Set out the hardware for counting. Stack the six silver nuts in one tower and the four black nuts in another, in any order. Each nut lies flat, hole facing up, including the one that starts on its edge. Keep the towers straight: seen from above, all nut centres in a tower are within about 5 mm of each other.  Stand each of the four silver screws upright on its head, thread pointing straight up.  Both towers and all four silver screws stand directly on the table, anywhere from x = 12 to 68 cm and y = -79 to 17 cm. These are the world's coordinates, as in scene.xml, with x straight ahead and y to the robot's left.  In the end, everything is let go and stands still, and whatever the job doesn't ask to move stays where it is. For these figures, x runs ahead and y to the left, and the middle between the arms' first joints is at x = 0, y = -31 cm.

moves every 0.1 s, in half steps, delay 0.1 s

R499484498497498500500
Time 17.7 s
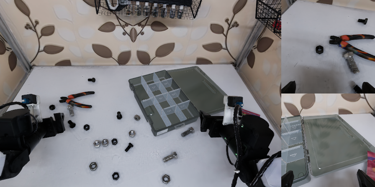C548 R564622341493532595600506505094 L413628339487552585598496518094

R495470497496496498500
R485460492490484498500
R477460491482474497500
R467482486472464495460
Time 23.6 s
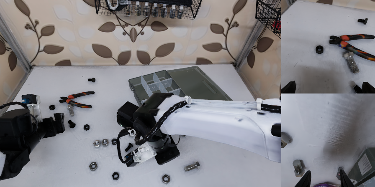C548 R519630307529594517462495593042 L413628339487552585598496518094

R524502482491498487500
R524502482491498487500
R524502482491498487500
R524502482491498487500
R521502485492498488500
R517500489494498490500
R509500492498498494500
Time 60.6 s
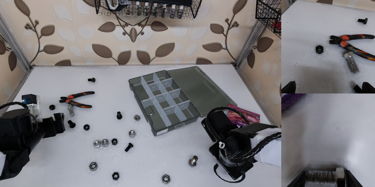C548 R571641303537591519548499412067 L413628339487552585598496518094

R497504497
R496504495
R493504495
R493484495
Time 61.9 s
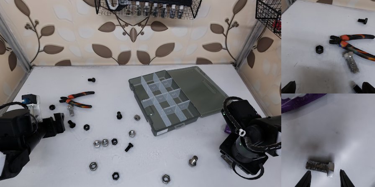C548 R573633302523596515568495426042 L413628339487552585598496518094

R474476509482436525500
R475480508481436524500
R474484504480438522500
R474482504478438521500
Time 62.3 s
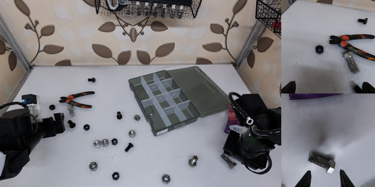C548 R572631302511599509584495446042 L413628339487552585598496518094

R476482502478438521500
R479480502477440519500
R479480500476440518500
R479480497475440516500
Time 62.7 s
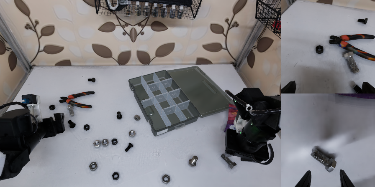C548 R572631303505600499596495471042 L413628339487552585598496518094

R481480496476442515500
R482480491475442514500
R482480491473444512500
R484480490472444510500
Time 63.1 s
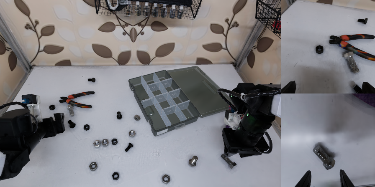C548 R572630304504599487600495497042 L413628339487552585598496518094

R484480490471444506500
R484478487471442503500
R488480486472444500500
R491484484472448500500
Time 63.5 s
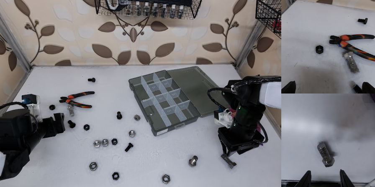C548 R570629304508597477597497522042 L413628339487552585598496518094

R493492485474456501500
R492498488479464500500
R494498490483472501500
R492498491488480502500
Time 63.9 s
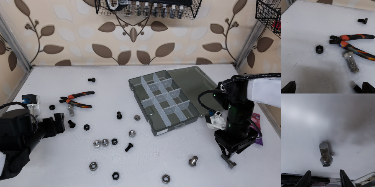C548 R571630304516594470591498541042 L413628339487552585598496518094

R492500494490486503500
R490502495493490504500
R489502496493492504500
R489498496495494504500
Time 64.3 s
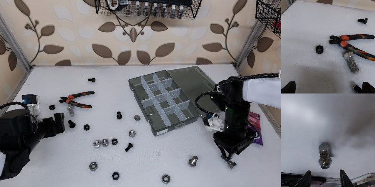C548 R571632303519593468589498546042 L413628339487552585598496518094

R488496495495494504500
R488494495495494507500
R489494493494496505500
R489494493494496505500
R488494492494496505500
R489492493495496507500
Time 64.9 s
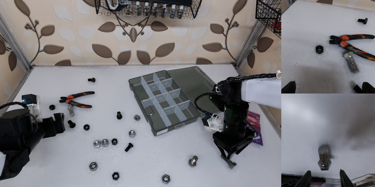C548 R571632304519593468589498546042 L413628339487552585598496518094

R489492493495496507500
R489492493495496507500
R489492493497496505500
R489492493497496505500
R489492493497498505500
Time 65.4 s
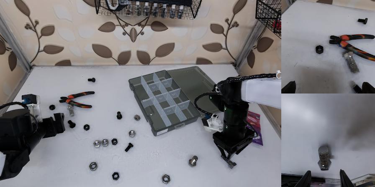C548 R571632304519593468588498547042 L413628339487552585598496518094

R489492493497498505500
R489492493495498504500
R489492493497498505500
R489492493497498505500
R489492493497498505500
R489492493497498505500
R489492493495498504500
R489492493495498504500
R492492494
R493494495
R495494497
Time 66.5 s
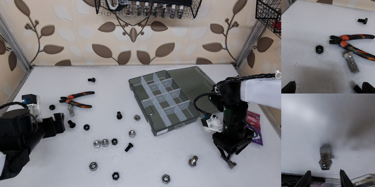C548 R571632303519593467588499548042 L413628339487552585598496518094

R495494497
R495494497
R494506500497498503500
R494518502497496503500
R494518502
R495524504
R497526503
R497528500
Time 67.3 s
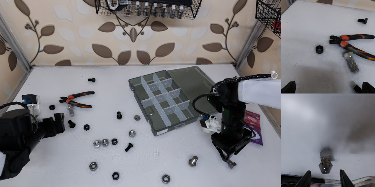C548 R570634304519592467587499549042 L413628339487552585598496518094

R497530497
R497528497
R497528497
R499528496
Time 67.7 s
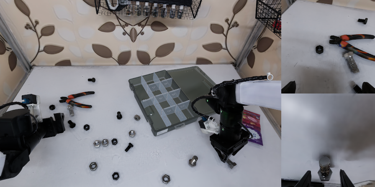C548 R570637304519592467587499549042 L413628339487552585598496518094

R498524494
R498520494
R498514494
R499512493
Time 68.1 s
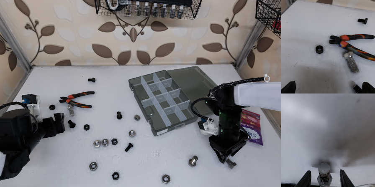C548 R570639305519593467587499550042 L413628339487552585598496518094

R499510493
R498510491
R498510491
R498510491
R498510491
R498510491
R499508493
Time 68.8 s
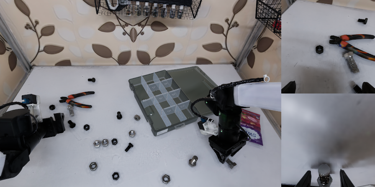C548 R570639304519592467587499550042 L413628339487552585598496518094

R497504497
hold
hold
hold
R500502500501500502465
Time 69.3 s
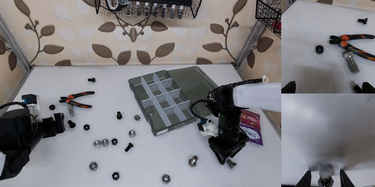C548 R570640304519592467587500550042 L413628339487552585598496518094

R500502500500500500465
R500500500500500500484
R502500499500500500493
R500500500500500500493
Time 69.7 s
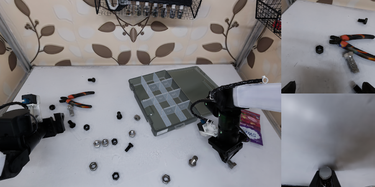C548 R570640304519592467587500550015 L413628339487552585598496518094

R500500500500500500493
R500482500
R500464500
R501446502511496507490
R501430504522494513490
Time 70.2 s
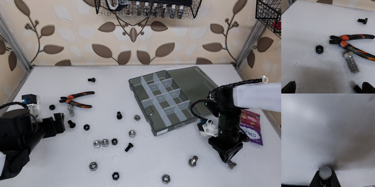C548 R570640304519592466587500550015 L413628339487552585598496518094

R502434509535492520490
R504450505538492523490
R506474500538492526490
R502486512542490528490
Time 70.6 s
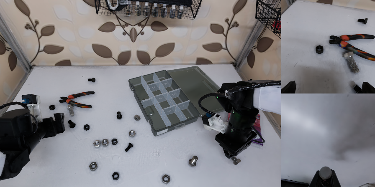C548 R570631304511598482585500553015 L413628339487552585598496518094

R498488523549488530490
R496486532553488531490
R494482536554488533490
R492482541554486533490
